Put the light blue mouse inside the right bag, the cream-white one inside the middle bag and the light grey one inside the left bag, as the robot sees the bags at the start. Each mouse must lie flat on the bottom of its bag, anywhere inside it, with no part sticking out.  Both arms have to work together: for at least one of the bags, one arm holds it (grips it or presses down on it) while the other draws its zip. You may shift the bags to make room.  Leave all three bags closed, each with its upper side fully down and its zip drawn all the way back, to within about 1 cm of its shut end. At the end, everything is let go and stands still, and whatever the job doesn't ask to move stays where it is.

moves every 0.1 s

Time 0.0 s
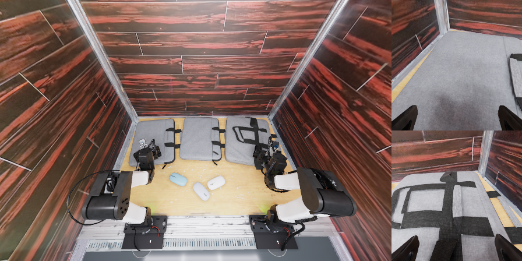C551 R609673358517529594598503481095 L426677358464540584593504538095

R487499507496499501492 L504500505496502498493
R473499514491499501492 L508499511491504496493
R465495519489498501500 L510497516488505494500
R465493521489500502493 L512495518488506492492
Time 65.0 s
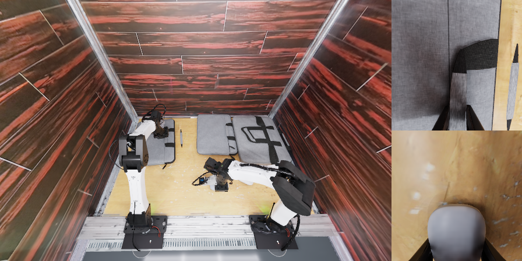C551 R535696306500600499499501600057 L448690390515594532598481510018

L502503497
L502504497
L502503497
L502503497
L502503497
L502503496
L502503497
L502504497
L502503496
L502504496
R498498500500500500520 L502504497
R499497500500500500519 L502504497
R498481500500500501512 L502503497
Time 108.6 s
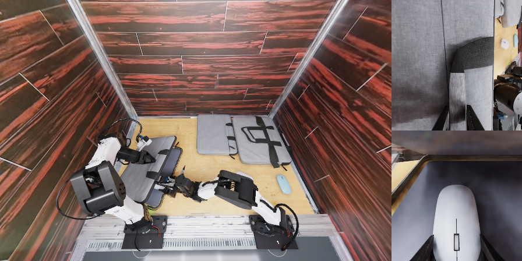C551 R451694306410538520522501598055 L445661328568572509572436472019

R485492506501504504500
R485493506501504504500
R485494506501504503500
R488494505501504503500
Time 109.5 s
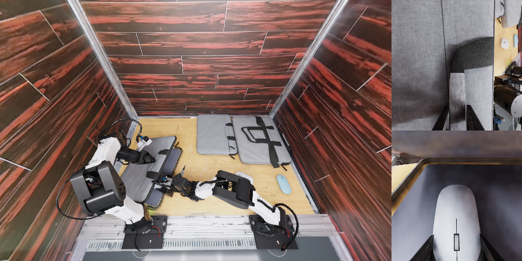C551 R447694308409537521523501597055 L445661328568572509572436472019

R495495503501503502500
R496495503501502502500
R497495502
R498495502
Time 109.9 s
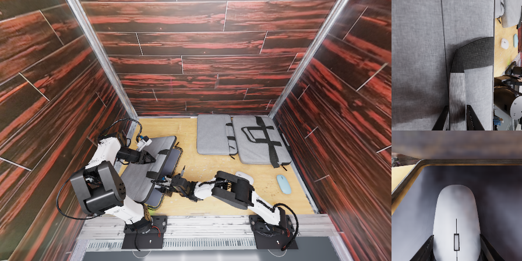C551 R447694308410536523525501597055 L445661328568572509572436472019

R499495501
R499496501
R499496501
R499496501
R499496501
R499496500
R499496500
R499496500
R499497500
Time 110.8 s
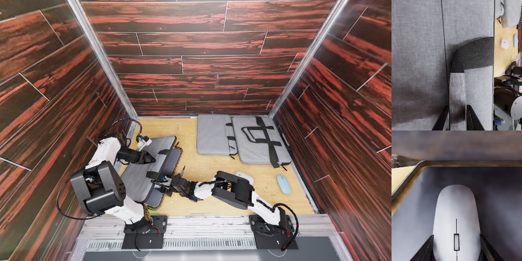C551 R446694308409536523525501597055 L445661328568572509572436472019

R499498500
hold
hold
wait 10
R500497500500500500521
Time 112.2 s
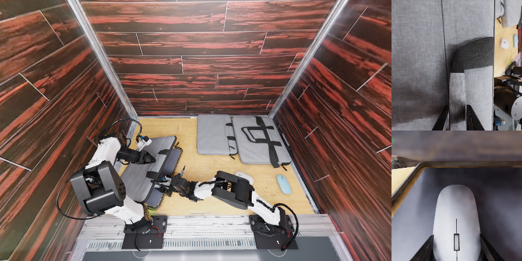C551 R446693308409535523525501597059 L445661328568572510572436472019

R501494500500500500521
R510489498500500500513
R519484495
R529478492
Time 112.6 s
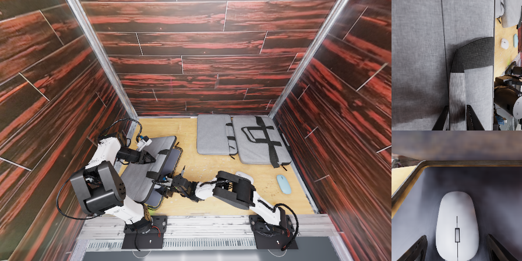C551 R449692307410536523525501597075 L445661328568572510572436472019

R534472491
R536471491
R536476492
R533482492
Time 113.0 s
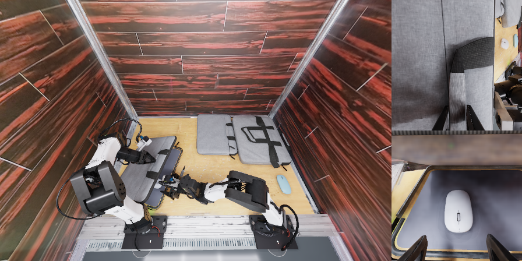C551 R459684304409535523525501597075 L445661328568572510572436472019

R524489494
R520495495
R519500496
R521503495
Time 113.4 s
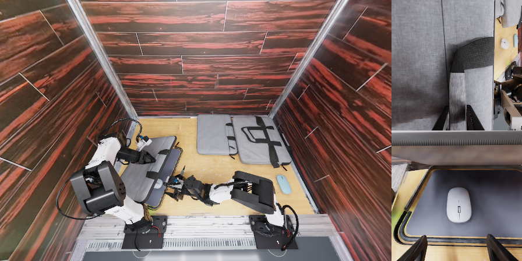C551 R464683302409534523525501597075 L445661328568572510572436472019

R519501496
R516498497
R515496498
R515497498
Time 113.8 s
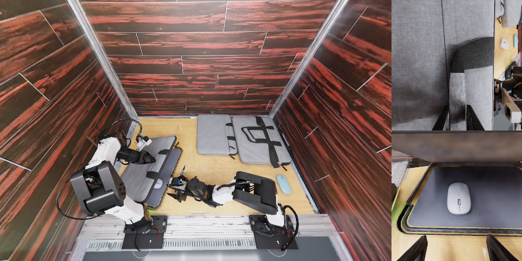C551 R468684301409535523525501597075 L445661328568572510572436472019

R515499498
R513499498
R511498498
R509497498
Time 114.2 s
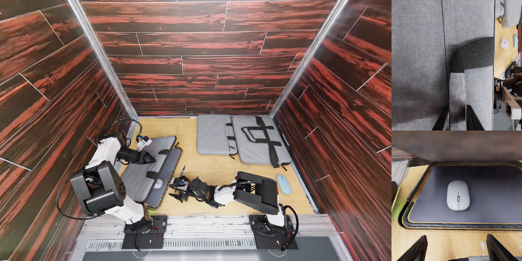C551 R470684301409534524525501597075 L445661328568572510572436472019

R508497499
R507498499
R507499499
R507500499
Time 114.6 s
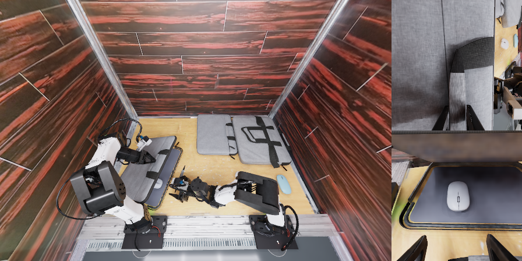C551 R470683301409534523525501597075 L445661328568572510572436472019

R506500499
R504501499
R502502499
R501503499
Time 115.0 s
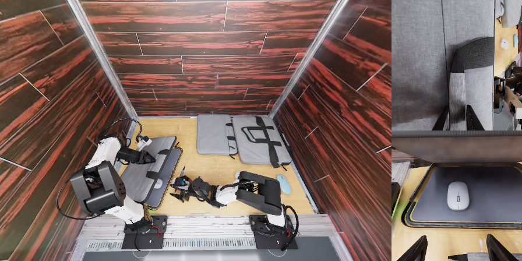C551 R471683301409534523525501597075 L445661328568572510572436472019

R501503500
R501503500
R501503500
R501502500
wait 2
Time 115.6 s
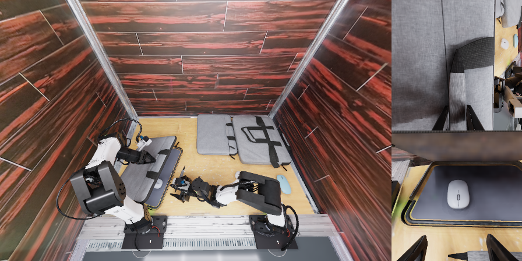C551 R471683301409535523525501597075 L445661328568572510572436472019

hold
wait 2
R505496513499501497500 L501501500500500501490
R511492526498502493500 L503503499500500502490
R515488537497503491500 L504504499500500503490
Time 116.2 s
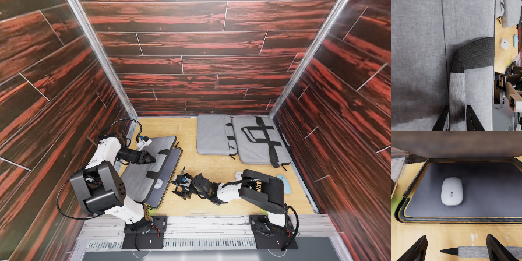C551 R474682306411539525527501596075 L445661328568572510572436472019

R514489541497502490500 L504507499501500505490
R512496538496501489500 L505510498502500507490
R513505533495499487500 L505512498502500508490
R515508532495499486500 L505515498502500509490
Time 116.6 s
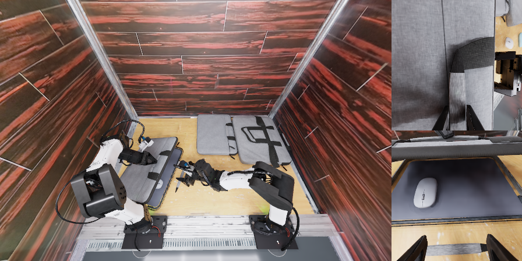C551 R480680321416547528532501595075 L447663327565575510574440471019

R515506532495499486500 L505517499502499510490
R514501532495499487500 L505518499502499511490
R513499533495499488500 L504519500503499511490
R514500533495499487500 L503521500503499512490
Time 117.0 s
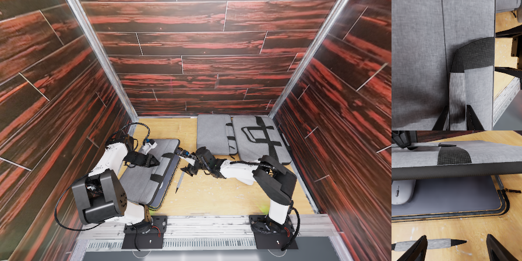C551 R485678334423557528534500594075 L450668326559580512578446469019

R515502532494499487500 L502522501503498512490
R511508533494498487500 L501523502503498513490
R507516534494497486500 L501524502503498514490
R504523529494496487500 L500523502503498513490
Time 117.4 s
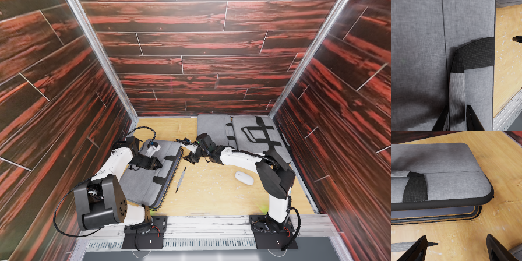C551 R487673349428563529536498593075 L452674325552584513583454467019

R499527527497489491495 L499526502503498514490
R494525528500483495495 L498528503503497515490
R485523531504478499490 L497530503504497515490
R480521532506476501490 L497529503503497515490
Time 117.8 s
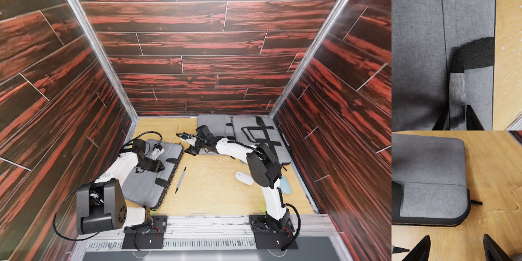C551 R486676362427564523524493597065 L453681325542589516587465465019

R482518518504481501490 L495522503502496512490
R481517513503481502490 L495519503502496510490
R483517511502482501490 L494518502502496509490
R482517515502483502490 L494517502502496509490
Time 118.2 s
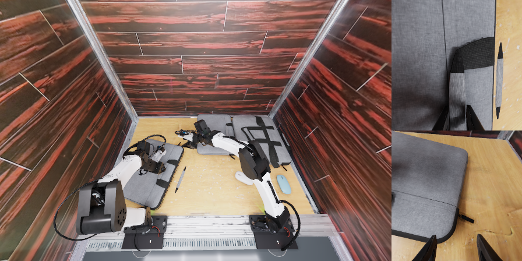C551 R480677370422560515508486599050 L454685325536592518589472464019

R488520509500487500490 L494514502501496507490
R493525504498489499490 L495512502501496506490
R494526501497491499490 L495511501500496506490
R493526501498491500490 L495511500500496506490
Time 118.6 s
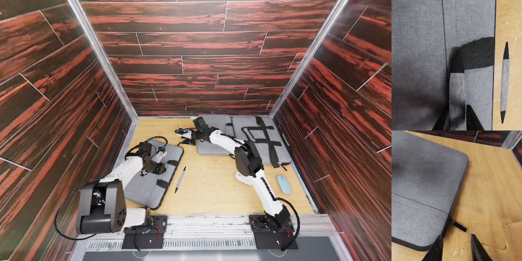C551 R478678373420559511500483598036 L454687325533592519590475464019

R494526501497493499490 L495511500500496505490
R495525501497494499491 L494510501500496505490
R495524502497494499495 L494510500500496505490
R496524501497494500500 L495510500500496505490
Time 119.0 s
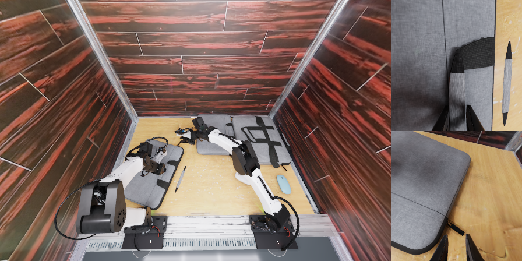C551 R476680376419558507495480598024 L454688325532593519590477464019

R496525501497494500500 L495511499499497505490
R498524498496496499500 L495510499499497504490
R498522497496497499500 L495509499499497504490
R498519495495498499500 L495509499499497504490
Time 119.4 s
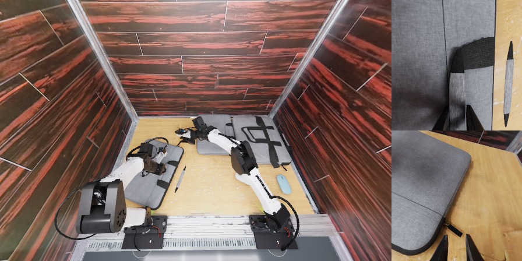C551 R476682377418557506493480598024 L454688325531593519590477464019

R498518495496498499500 L495509499499497504490
R498518495496498499500 L495509499499497504490
R498518496496498499500 L495508499499497503490
R498517496496498499500 L495507499499497503490
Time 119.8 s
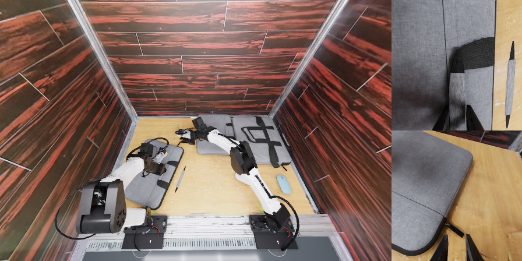C551 R475684376418557504492481598024 L454689325530593520591478464019

R499512496497499499500 L496506499499497502490
R500505497 L496506499499497502490
L496506499499497502490
R500498500 L496506499499497502490
R500498500 L496506499499497502490
R500498500 L496506499499497502490
L496505499499497502490
R500498500 L496506499499497502490
L496506499499497502490
L496506499499498502490
L496506499499498502490
L496506499499498502490
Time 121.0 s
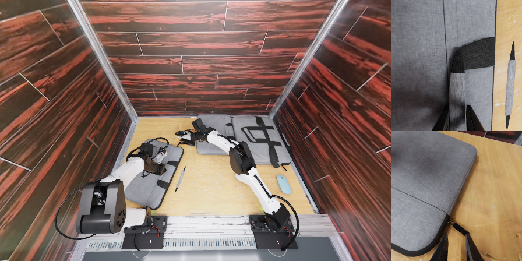C551 R475687376419558502491484598024 L454689325530593520591478464018

R500498501 L496505499499498502490
R500497501 L496506499499498502490
R499497501 L496506499499498502490
R499497501 L496506499499498502490
R496500504505498498506 L496506499499498502490
R492504508509497495506 L496505499499498502490
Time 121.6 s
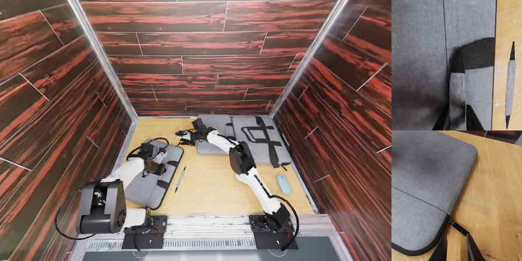C551 R475685376419558503490482598028 L454689325530593520591478465018

R489508512513496494510 L496505499499498502490
R491521510513497492507 L496505499499498502490
R495532502508498490500 L496506499499498502490
R498535498504499492500 L496506499499498502490
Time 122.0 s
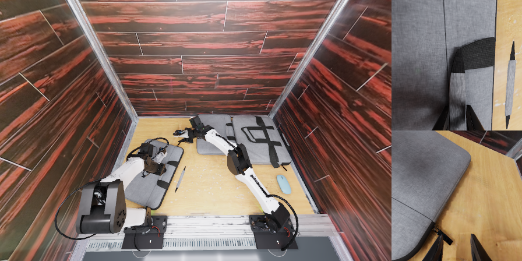C551 R472685380420559508486469594036 L454689325530593520591478465018

R500530500502500494500 L496506499499498502490
R501524501502500497500 L496505499499498502490
R501525502501501497500 L496506499499498502490
R501527501500501496500 L496506499499498502490
